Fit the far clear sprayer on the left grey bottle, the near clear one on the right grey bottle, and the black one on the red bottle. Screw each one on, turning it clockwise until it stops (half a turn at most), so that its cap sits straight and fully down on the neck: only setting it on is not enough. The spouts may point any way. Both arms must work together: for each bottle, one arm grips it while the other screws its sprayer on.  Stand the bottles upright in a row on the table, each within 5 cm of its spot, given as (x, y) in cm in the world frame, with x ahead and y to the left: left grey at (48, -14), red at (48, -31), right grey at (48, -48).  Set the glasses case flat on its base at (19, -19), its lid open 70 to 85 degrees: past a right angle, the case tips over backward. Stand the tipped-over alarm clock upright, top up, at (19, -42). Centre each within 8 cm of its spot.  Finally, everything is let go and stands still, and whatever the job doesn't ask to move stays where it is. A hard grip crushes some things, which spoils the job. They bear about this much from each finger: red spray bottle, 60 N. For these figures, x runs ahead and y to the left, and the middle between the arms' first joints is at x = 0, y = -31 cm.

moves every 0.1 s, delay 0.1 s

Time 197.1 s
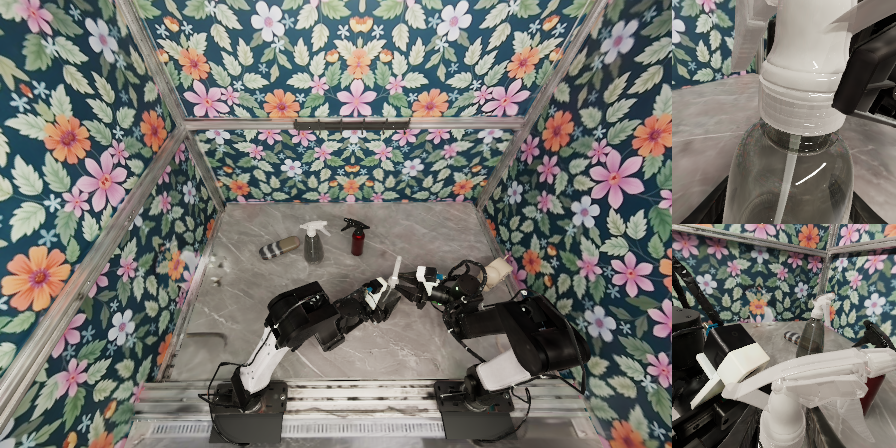C550 R539686346407498537537488592030 L543704348584505555555489417066

R502524498486503498490 L503489499510500503490
R501524498486503498490 L503489499510501503490
R501524498486503498490 L503489499510501503490
R502524498486503498490 L503489499510501503490
R502524498486503498490 L503489499510501503490
R501524498486503498490 L503489499510501503490
R501524498486503498490 L503489499510501503490
R502524498486503498490 L503489499510501503490
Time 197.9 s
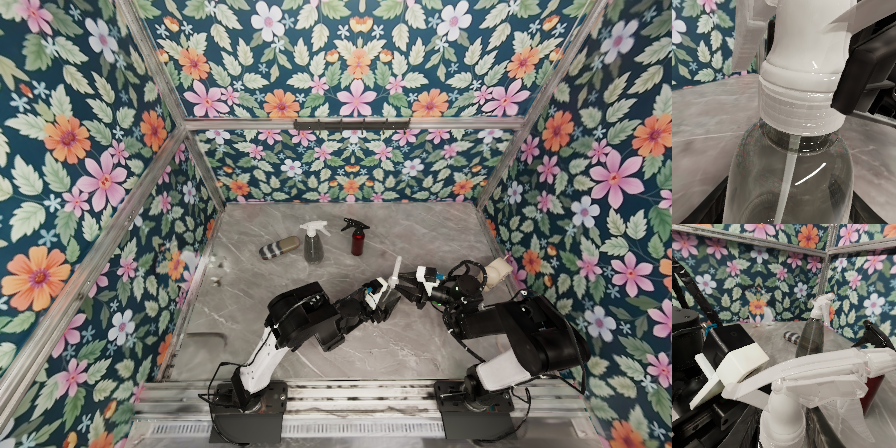C550 R539686346407498537537488592030 L543704348583505555555490417066

R502524498486503497490 L503490499509501503490
R501524499486503497490 L503490499508501502490
R501524499486503497490 L503490499507501502490
R501524499486503498490 L503491499507501502490
R501524499486503498490 L503491499507501502490
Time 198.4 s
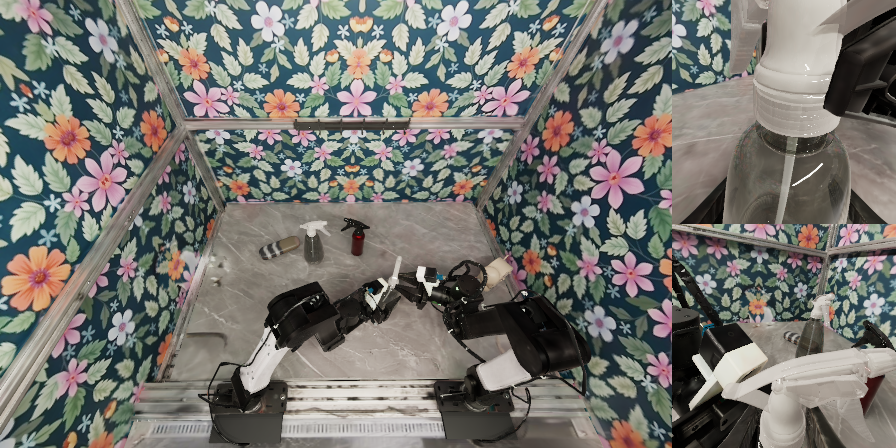C550 R539686346407498537537488592030 L543704348583505555555492417066

R501524499486503498490 L503491499507501501490
R501524499486503498490 L503491499507501501526
R501524499486503498490 L503491499507501501526
R502524498486502498490 L502490499505501499518
R502524497486502498490 L501487502503500496500
R502524497486501498490 L501485502501500494500
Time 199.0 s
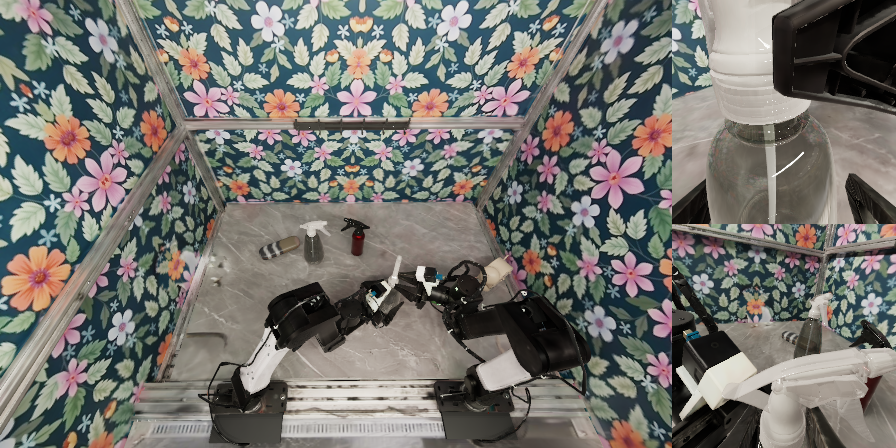C550 R538686347408498538538488592030 L544706347584508554554501416090

R502524497486501498490 L501485502501500494500
R502524497486501498490 L501484501500508493500
R502524497486501498490 L502483501500515493500
R502524497486501498490 L503482499500522492500
R502524497486501498490 L502482499500526492500
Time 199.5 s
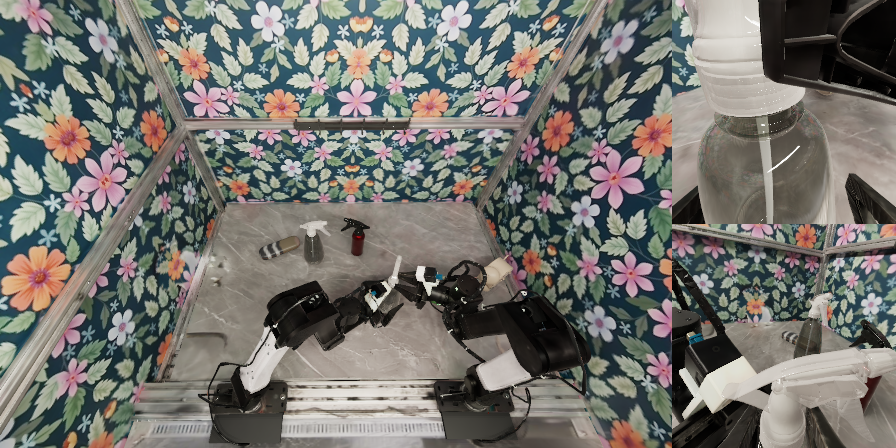C550 R539686347408498538538488592030 L543707347587509549549501413090

R502524497486501498490 L505481494500529492500
R502524497486501498490 L507484490500531493500
R502524497486501498490 L506488488499532495500
R502524497486501498490 L505492487498532496500
R502524497486501498490 L502497487498532497500
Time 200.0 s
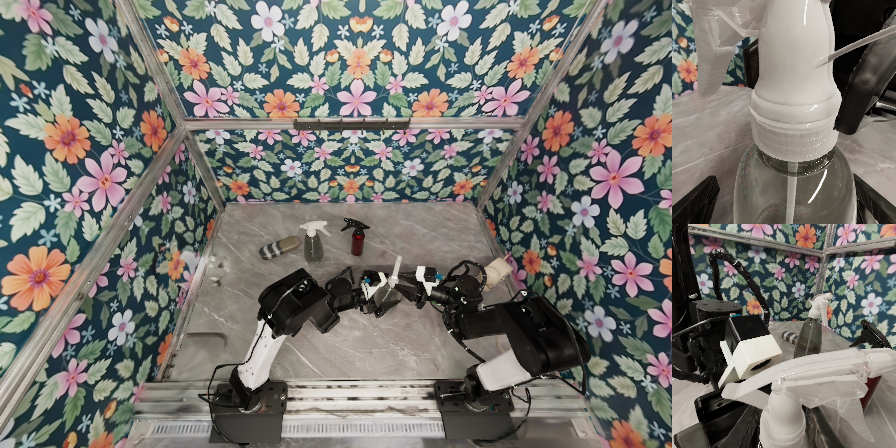C550 R539686347408498538538488592030 L544702349598505521521500402090

R502524497486501498490 L501500487497532498500
R502524497486501498490 L499501487497532499500
R502524497486501498490 L498500487497532499500
R502524497486501498490 L497500487497531499500
R502524497486501498490 L496502488497531500500
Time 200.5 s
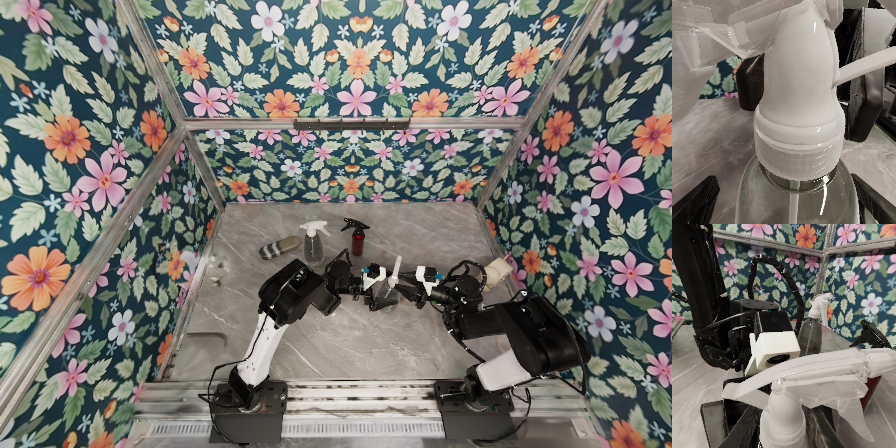C550 R539686347408498538538488592030 L545701348599503487487500401090

R502524497486501498490 L494503489496523500492
R502524497486501498490 L493503491496515501492
R502524497486501498490 L493504493496509501484
R502524497486501498490 L494503496496505501484
R502524497486501498490 L495501500497503500484
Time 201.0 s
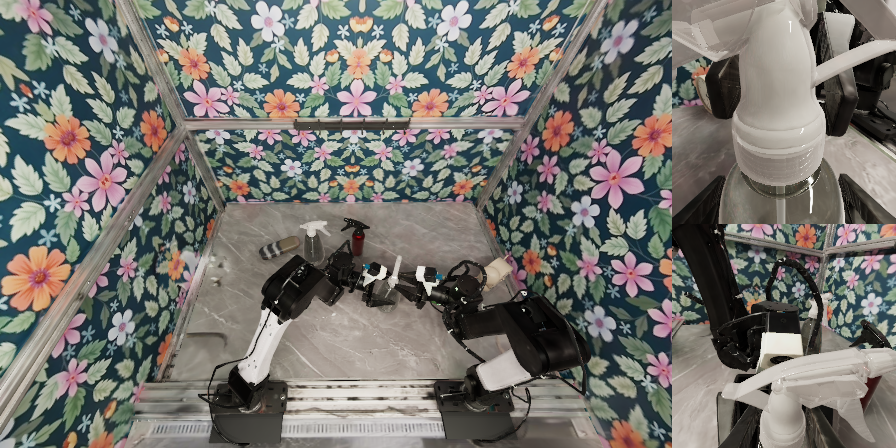C550 R539686347408498538538488592030 L544701345594503466466499406074

R502524497486501498490 L496501501497502500484
R502524497486502498490 L496501501497502500484
R502524497486502498490 L496501501498502500484
R502524497486502498490 L496501501498502500492
R502524497486502498490 L495501501497502500492
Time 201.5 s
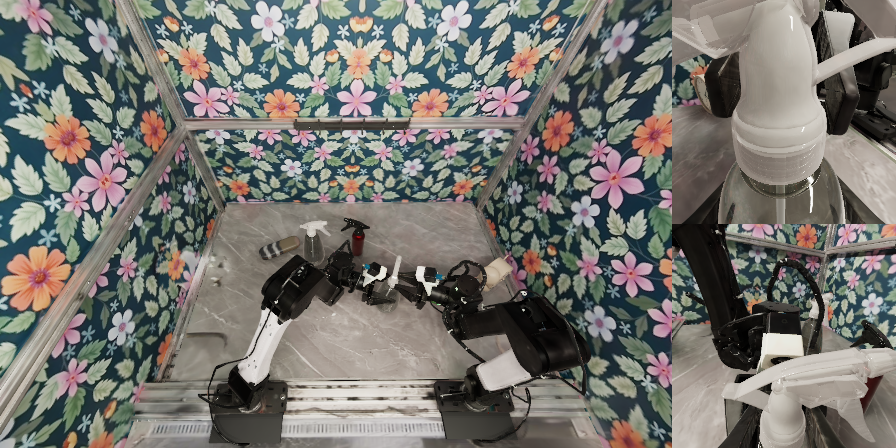C550 R538686347408498538538488592030 L544701345594503466466499406064

R502524497486502498490 L496501501497495500492
R502524497486502498490 L496501502497487499490
R502524497486502498490 L496501503498480499490
R503524498486502498490 L496501505497475500490
R503523499486502498490 L497501507497473500490
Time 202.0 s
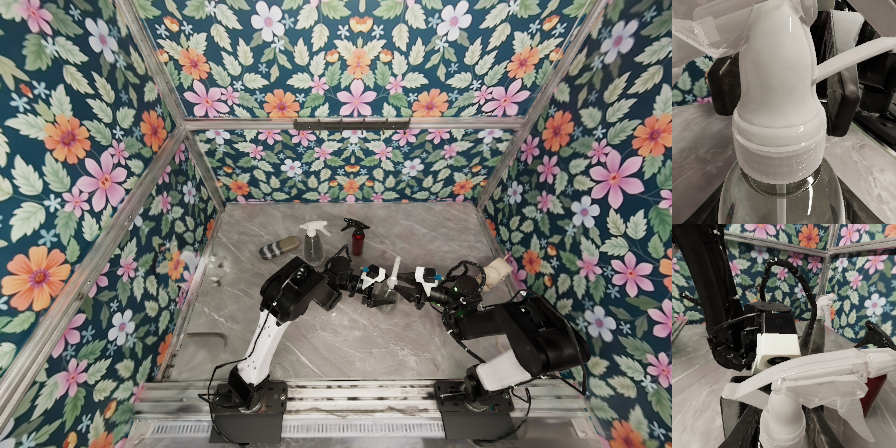C550 R538686346407498537537488592030 L544701345597503477477499403064

R504523499486502498490 L497501508497472499490
R504523500486503497490 L497501508498472499490
R504523501486504497490 L498501509498472499490
R505523503486505497490 L498501509498471499490
R505523503487505498490 L497501510499470499490
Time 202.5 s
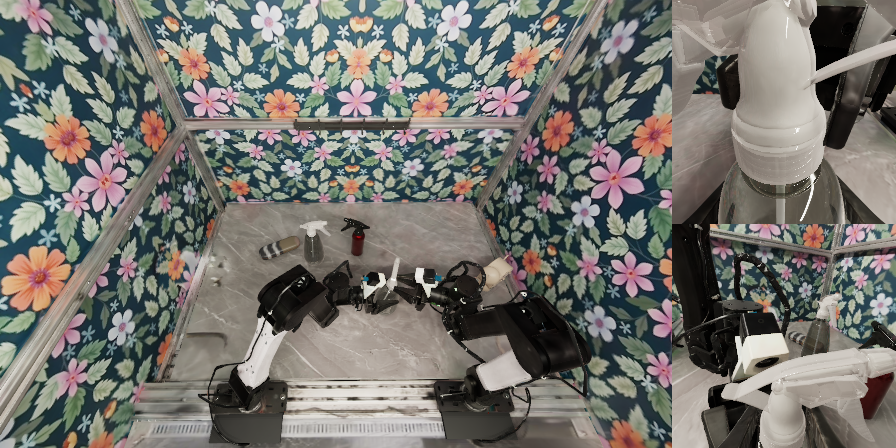C550 R537686345406498535535489593030 L544701345600503508508499400064

R505523503487505498490 L497501510499469499490
R505523503487505498490 L497501509499470499490
R504523504487505497490 L496501509499470499490
R500500500500500500490 L500500500500500500490
R500500500500500500490 L500500500500500500490
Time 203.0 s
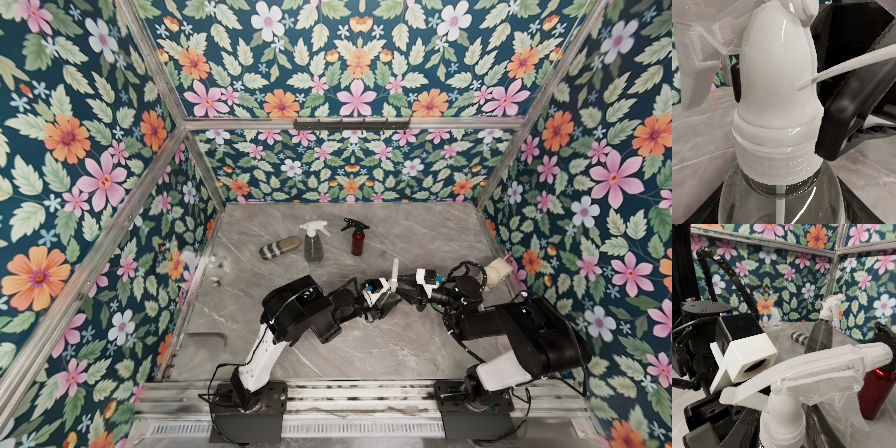C550 R538686344406498533533488594031 L544701346593502537537500407064

L501500498500503500490
R500502500 L501501497
R500502500
R500508499495501497490
R500513498492502495490 L500500499500499500490
R500516497490503493490
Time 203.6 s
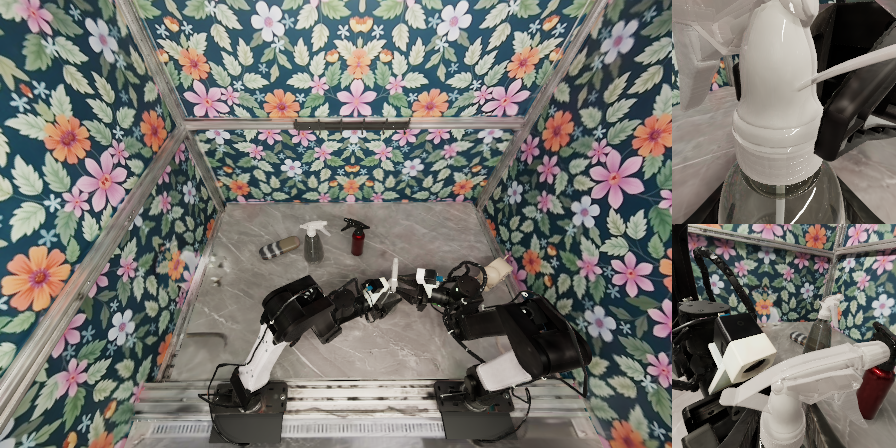C550 R538686344406499534534488593030 L544701346593502537537500407064

R500520497488503493490 L500501499500498500490
R500522498487504493490
R500522499488503494490 L499501501499497500490
R500523500491505496490 L498501502499495500490
R500523500494507497490 L498501502499492500490
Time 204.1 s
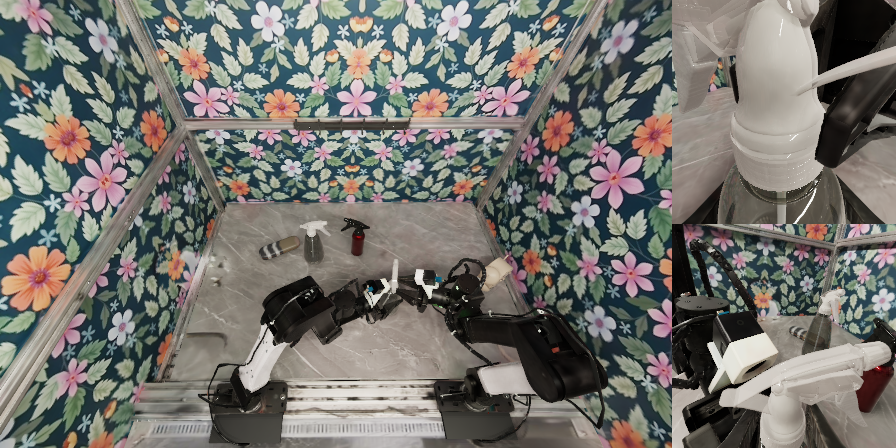C550 R538686343406503535534487593030 L545701345593502536536500407064

R500523500495509501490 L497501502499490500490
R501523501495511504490 L498501503499489500490
R502520504491512505490 L498501504498488500490
R502520505486513506490 L499501505498488500490
R502523505480514502490 L499501504498488500490
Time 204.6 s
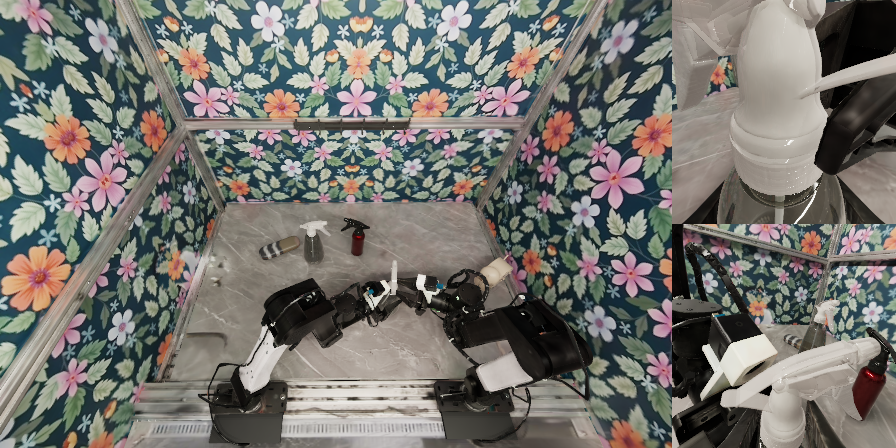C550 R538686342408495539539483590030 L544701345591501542542501409064

R502526506476514498490 L499501504498488500490
R502528505476511493490 L500501503498490500490
R502529505477509490490 L500502503498492500490
R502530504482507488490 L500502503499494500490
R501530504487505488490 L499502504500495501490
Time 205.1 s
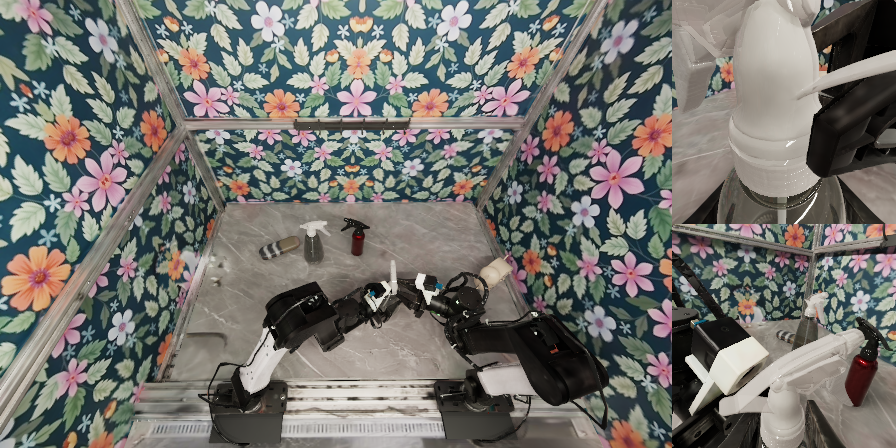C550 R538686342412499547547489588030 L545701345587501549549499413064

R501529505489505493490 L499502505501495502490
R502528505490505499490 L499502504501496502490
R503526505490505500490 L499502504501496502490
R503524504490505499490 L500502503501497502490
R504524503489505497490 L501502502501498502490
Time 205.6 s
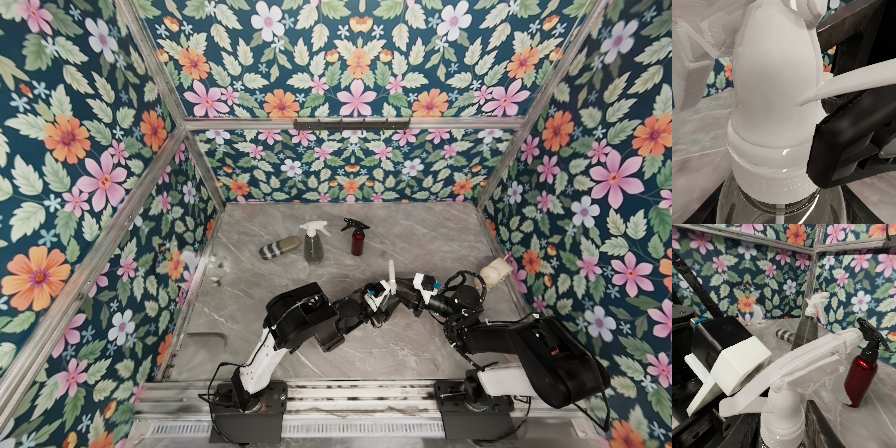C550 R537686342411499546546487588030 L544701346586501551551498414064

R504527503487506496490 L501502501501498502490
R504527503487506496490 L501502501501498502490
R504527503487506496490 L501502501501498502490
R504528503487506496490 L501502501501498502490
R504527503487506496490 L501502501
R502512501492503498490 L501501500501500501490
R500497500497500499490 L500501499500501500490
R499494500498500500490 L500501498
R499495501499500500514
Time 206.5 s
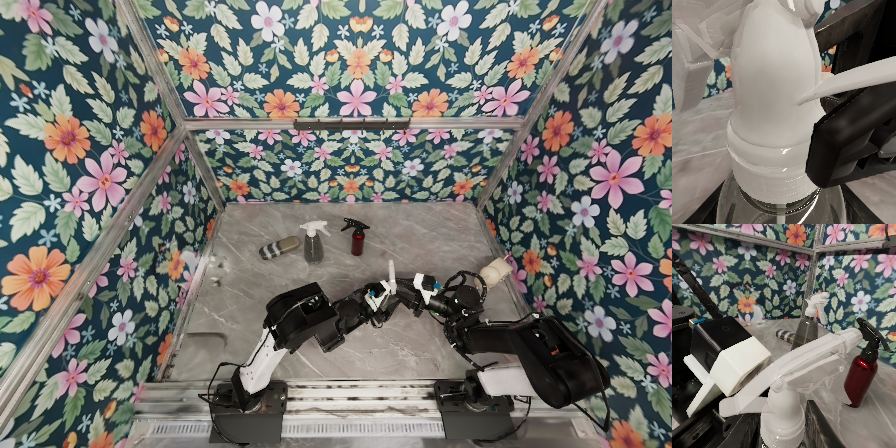C550 R537686342411499546546487588030 L544701345586501551551499414064

R499497501499500500513
R499496501499499501510
R499490501503499502500
R498486501505499502500 L498501501
R499485502505500503500 L498501501
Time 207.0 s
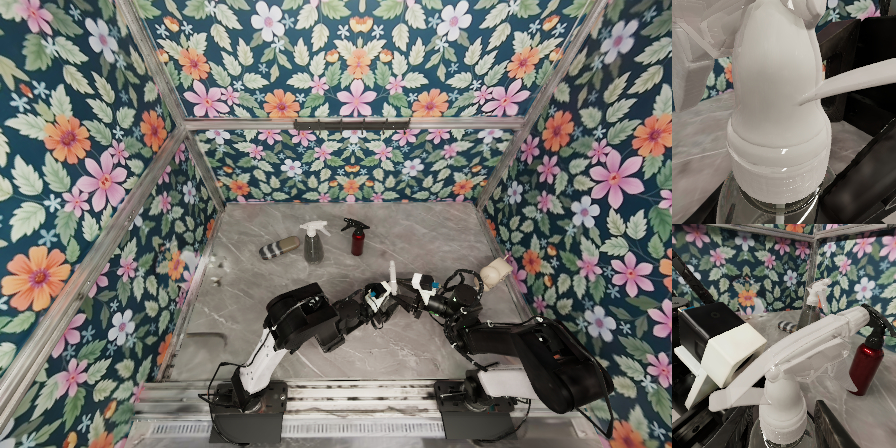C550 R537689342412504547546492588042 L545701345586501551551500414064

R499485502505500503500
R499483502506500503500
R508483497506499503500
R518483492506499503500
R528479486506499503500
R531476479506498502500
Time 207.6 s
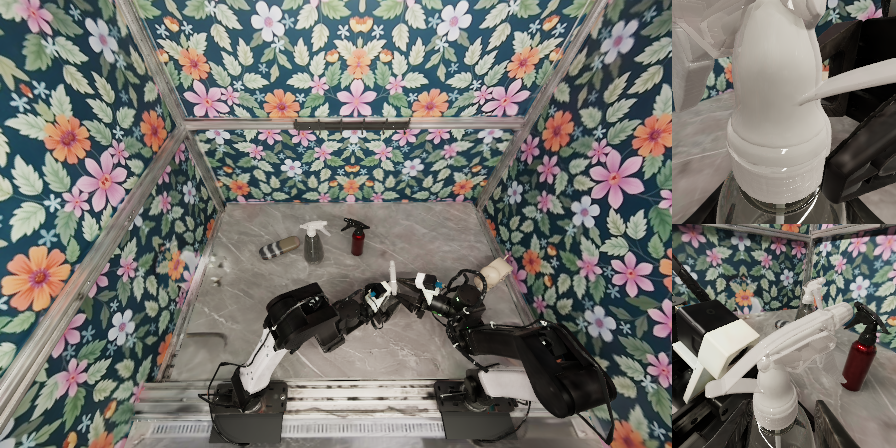C550 R541688342413504549548492587042 L545701345586501551551500414064

R531472476505495502500 L499490499
R530473474502494501500 L500478500
R518484478499493501500 L500478500
R511493485492498502500 L505468512501499498490
R509499494488503504500 L509462524502496496490
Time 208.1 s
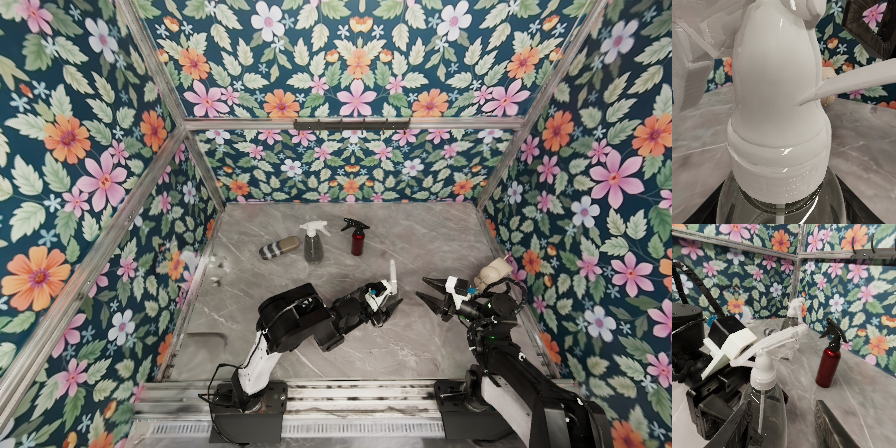C550 R554679337415499552552486584042 L544700345586506551551498414064

R512500501486508504505 L514464537503494495490
R514497504489511504505 L517466546505492493490
R514497506489512504500 L517474549505491494490
R511494506494509503500 L511486535504493496490
R512493508494510502500 L510495535503492498490
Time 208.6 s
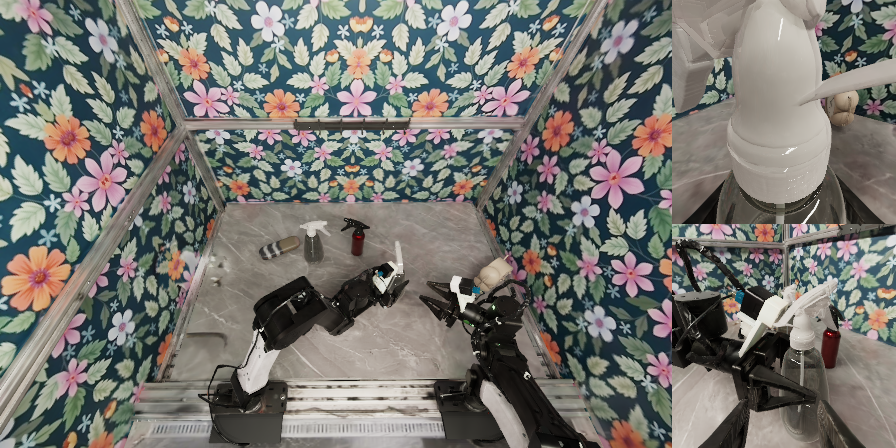C550 R558681335419505559559503581046 L549693357583505556556497417064

R513490509494511502500 L511494538503492498490
R516486510495513502500 L515488548504490496490
R512486508498510502500 L509485538505492496490
R513488508496510502505 L508486538504491496490
R514488508496511502505 L510489539504491496490
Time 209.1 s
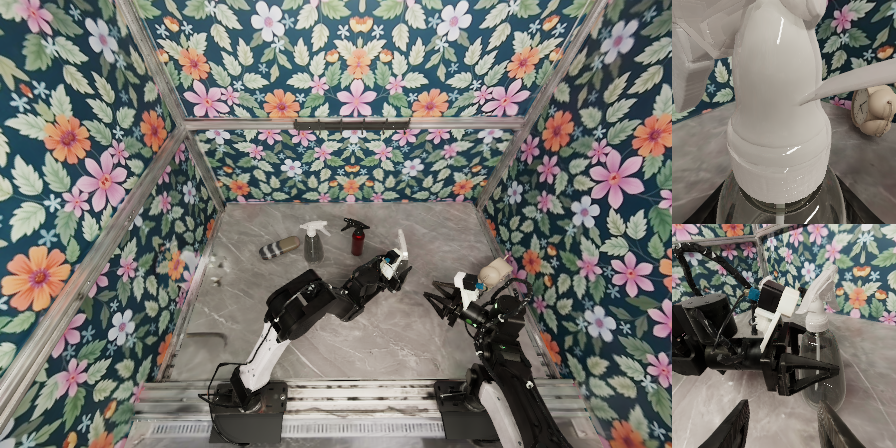C550 R562683337427511567568515572047 L554696370578507562562498422064

R517485509496513502500 L514489548504490496490
R512484508499509501500 L508489538504491496490
R513485508498510502500 L507489538504491497490
R514485508497510502500 L509489540504491497490
R517484509496512502500 L514488547505490496490
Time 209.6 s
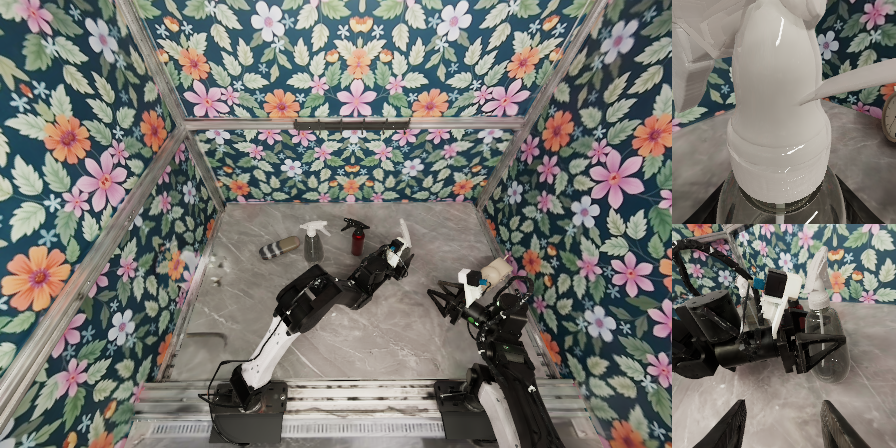C550 R566684340436518574576525560051 L559697383573507568569498427064

R513482508499509501500 L507488537504491497490
R514483508498511501505 L505494536504491497490
R517484509497513501505 L507498538504491498490
R517483509497513501500 L509497539504491497490
R521483511496514501500 L504503528504493497490
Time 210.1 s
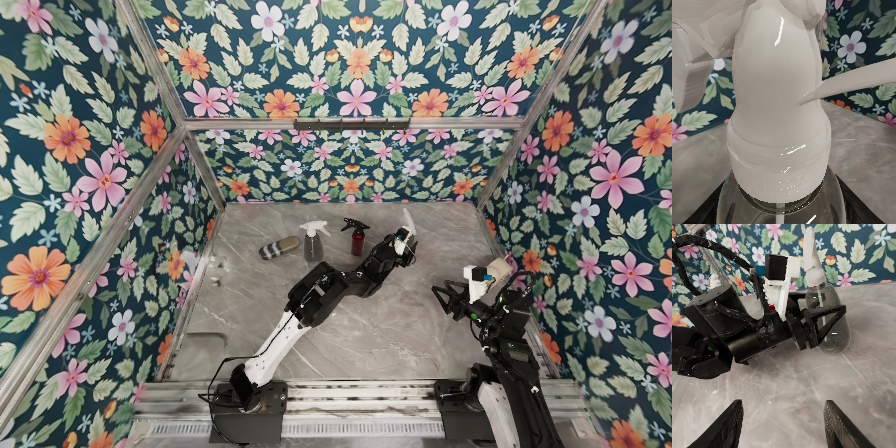C550 R572685342447527580583534544055 L565699398566506575575498434064

R523485512493516502500 L498506518504494497490
R527486514491518502506 L498507511504496497490
R528487514490520502506 L498512508504497497490
R530488514489520502506 L497510507503497498490
R531488514489521501500 L497509506502498499490
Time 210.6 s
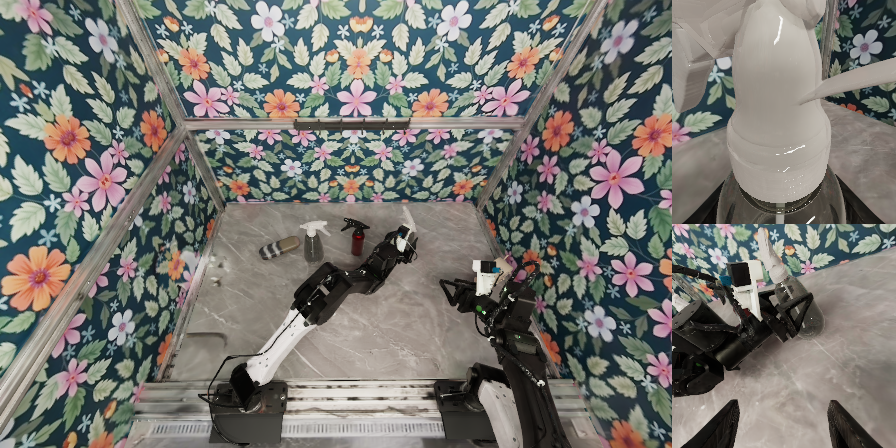C550 R579686345460539583588542522061 L566701400564503577577498436064

R530488514490520501505 L497507506501498500526
R527488513492518500500 L497506506501498501526
R524486511494515500500 L497503506501498500518
R517484509499511499500 L497498506502498499500
R515482509501509499500 L497494506503498498500
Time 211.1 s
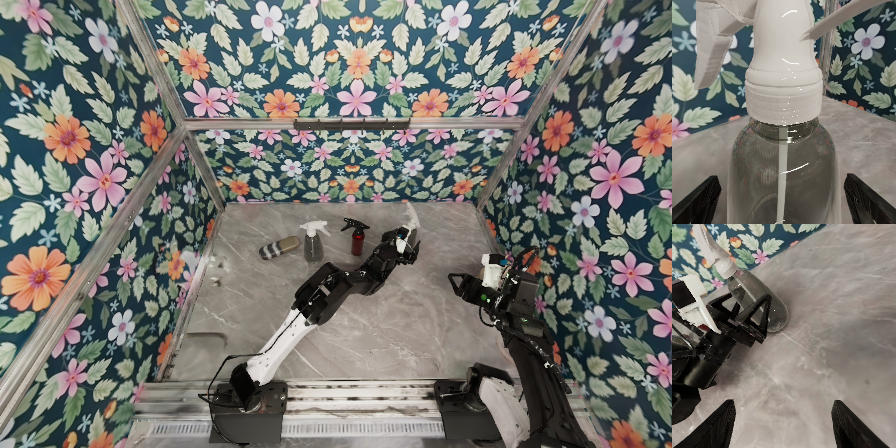C550 R587688349476556579589546495066 L566703401564505577577498436088

R513482509502508499500 L497493506503498498500
R514479511503508498500 L497492506503498498500
R514478512503508498500 L497491506503498498500
R514479511503508498500 L497490506504498498500
R513480511503507498500 L497489506504498497500
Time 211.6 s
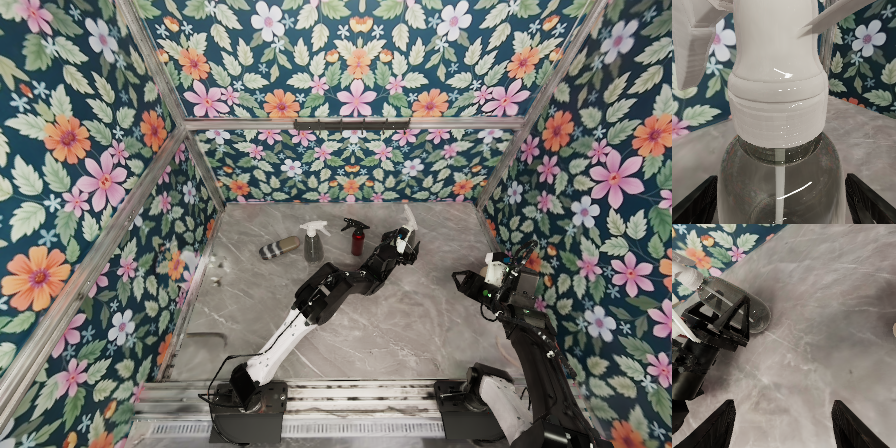C550 R591689349482563575587545482066 L566704400564506577577498436088

R510479510505505498500 L497488506504498497500
R508478510506504498500 L497488506504498497500
R506478509508503498500 L497488506504498497500
R505477509508502498500 L497488506504498497500
R504477510509501499500 L497488506504498497500
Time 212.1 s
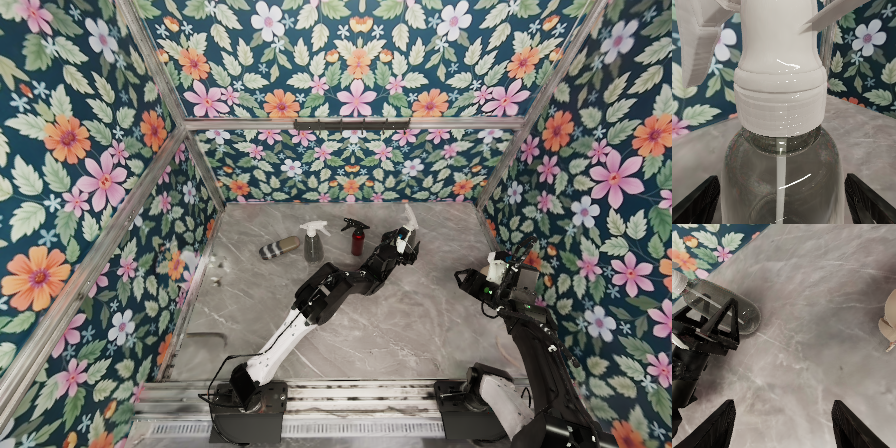C550 R593690350486567573587544477066 L566704401564506577577498436088

R504477510509501499500 L498488505504498497500
R504476510509501498500 L499488504504498497500
R503476510509501498500 L500489503504499497500
R503476510509501498500 L501490502503499498500
R503476510509501499500 L502491502503500498500
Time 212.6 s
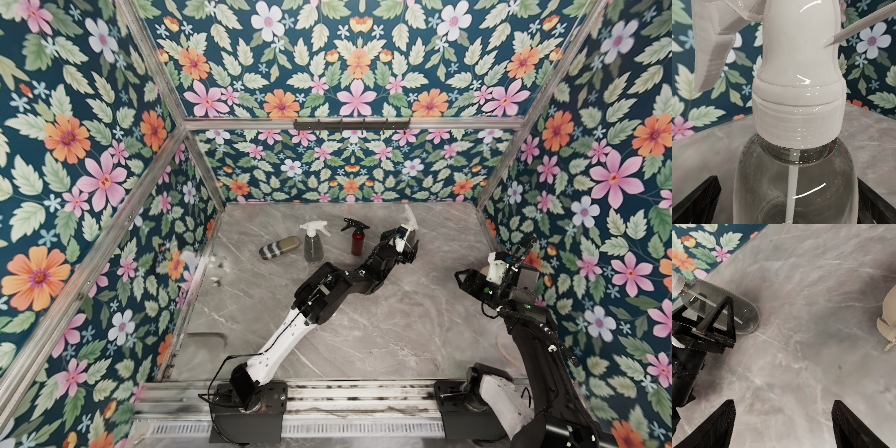C550 R593690350486567573587544476066 L565703402562505578578498438088

R504476510509501499500 L502491502503500498500
R503476510510500498500 L502492501503500498500
R502476510510500498500 L502493501503500498500
R503476510510500498500 L501493501503500498500
R503476510510500499500 L501493501
R503476510510500499500 L501493501
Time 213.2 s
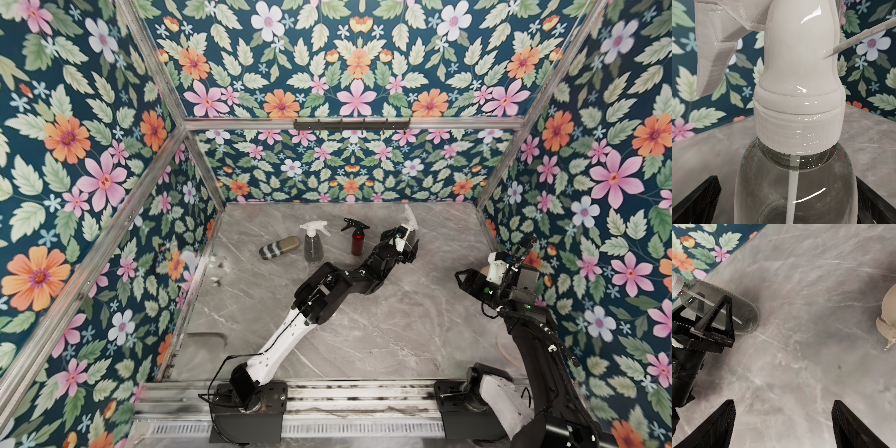C550 R593690350487567573586544476066 L565703402562504578578498438088

R502476510510500498500 L501494501
R501476510510500499500 L501494501
R501476510510500499500 L501495501
R502476510510500498500 L501496501
R502476510510500498500 L501496501
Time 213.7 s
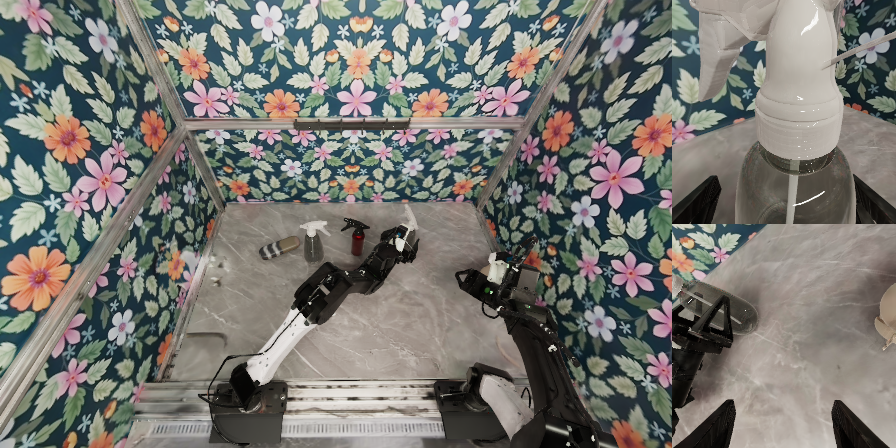C550 R593690350487567573586544475066 L565702402562503578578498438088

R502476510510500498500 L501497501
R502476510510500498500
R502476510510500498500
R502476510510500498500
R503476510510500498500
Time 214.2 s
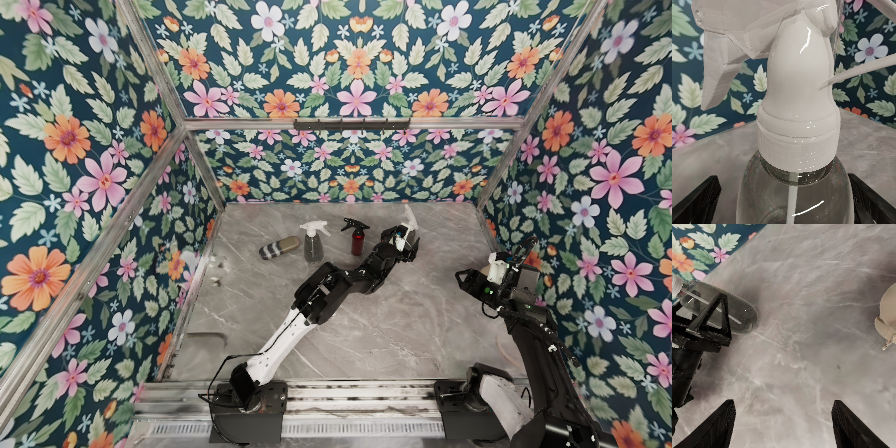C550 R593690350487567573586544475066 L565701402562501578578498438088

R503476510510500498500
R502477510509500498500
R501478510509500499500
R502478510509500499500
R502479509509500499500
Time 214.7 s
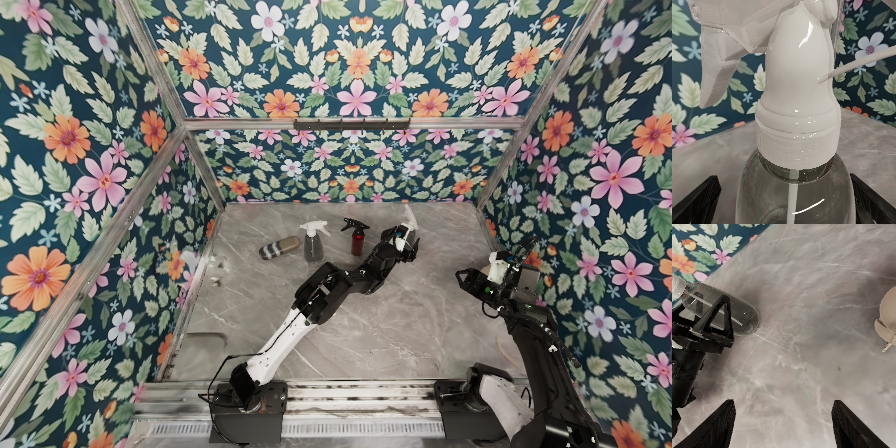C550 R594689350487567574586544475066 L565701402562501578578498438088

R502479510509500498500
R508479512505504498506 L492501488
R515480515501508498506 L483500475
R519481516499510498500 L478500468
R522487514496512498500 L477483464
R523491511493514498500 L480462464505500495500
R522490511494513498500 L483455465506500493500
